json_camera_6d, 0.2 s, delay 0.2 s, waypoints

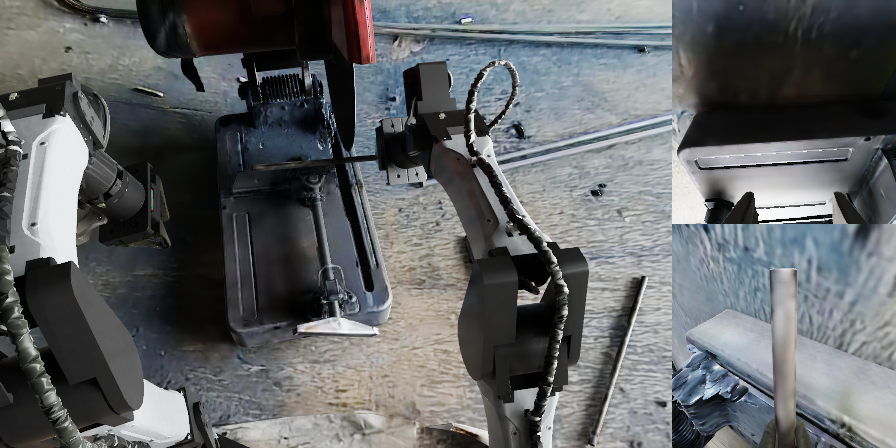R 77 -113 810, -31 -2 95, 12 99 6, 10. L -241 8 662, 20 41 89, -19 -87 45, 40. Camera 742, 0 -53 -85
{"right": {"position": [0.077, -0.113, 0.810], "rotation": [0.944, -0.133, 0.303, 0.121, 0.991, 0.056], "gripper": 0.010}, "left": {"position": [-0.241, 0.008, 0.662], "rotation": [-0.962, 0.255, 0.100, -0.185, -0.874, 0.449], "gripper": 0.040}}

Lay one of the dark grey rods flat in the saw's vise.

{"right": {"position": [0.082, -0.115, 0.777], "rotation": [0.985, -0.152, 0.082, 0.145, 0.986, 0.080], "gripper": 0.000}, "left": {"position": [-0.236, 0.003, 0.661], "rotation": [-0.927, 0.292, 0.234, -0.161, -0.877, 0.453], "gripper": 0.040}}
